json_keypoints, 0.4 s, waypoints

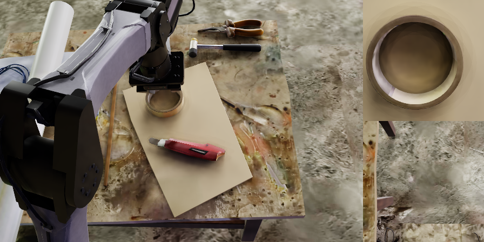R 275 -273 313, 48 -1 -88, 1 -100 1, 92. L 426 118 109, 20 -1 -98, 2 -100 1, 40. Camera -19 13 720, 51 9 -86, 4 -100 -8
{"right": {"points": [217.8, -272.3, 418.6, 274.8, -217.1, 312.6, 276.0, -329.1, 314.0]}, "left": {"points": [401.9, 118.7, 226.1, 427.1, 88.0, 109.0, 425.7, 147.9, 108.3]}}

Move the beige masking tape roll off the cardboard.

{"left": {"points": [440.5, 85.6, 164.5, 466.2, 54.6, 47.5, 465.8, 114.9, 47.0]}}
